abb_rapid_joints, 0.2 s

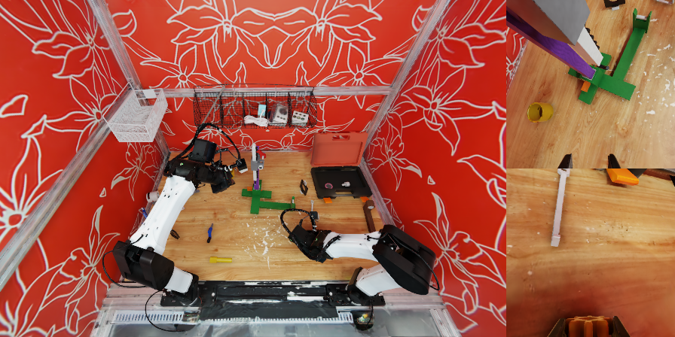R joints 52 85 28 -24 48 48, 229 -217 20, 65 -39 -66, -17 -91 37, 32. L joints -16 84 90 -61 18 55, 333 151 267, 43 -45 -78, -90 -31 -31, 27. Camera -138 59 881, 65 1 -76, 0 -100 -1
T_ROB_R: MoveAbsJ [51.8,84.8,28.0,-23.9,48.2,47.9], vmax, fine, tool0;
T_ROB_R: g_MoveTo 32.0;
T_ROB_L: MoveAbsJ [-15.6,83.9,89.8,-61.1,18.0,54.7], vmax, fine, tool0;
T_ROB_L: g_MoveTo 26.9;

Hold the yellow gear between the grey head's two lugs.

T_ROB_R: MoveAbsJ [51.9,84.9,28.0,-23.9,48.4,47.9], vmax, fine, tool0;
T_ROB_R: g_MoveTo 0.0;
T_ROB_L: MoveAbsJ [-15.8,73.1,73.2,-54.7,9.4,32.1], vmax, fine, tool0;
T_ROB_L: g_MoveTo 27.1;
